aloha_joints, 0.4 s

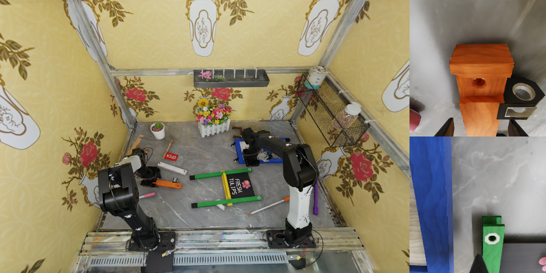R joints 18 118 87 -59 -1 102, 362 -176 46, -1 2 -100, -99 -10 1, 0. L joints 13 99 54 -46 15 -63, 277 328 28, 7 -27 -96, 98 -18 12, 52. Camera -140 64 889, 65 0 -76, -1 -100 -1
[0.232, 1.726, 0.951, -0.794, 0.259, -1.100, 0.55, 0.306, 2.058, 1.526, -1.026, -0.010, 1.783, 0.00]

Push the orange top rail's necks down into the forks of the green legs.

[0.233, 1.748, 0.949, -0.776, 0.250, -1.114, 0.56, 0.306, 2.058, 1.526, -1.026, -0.010, 1.783, 0.00]
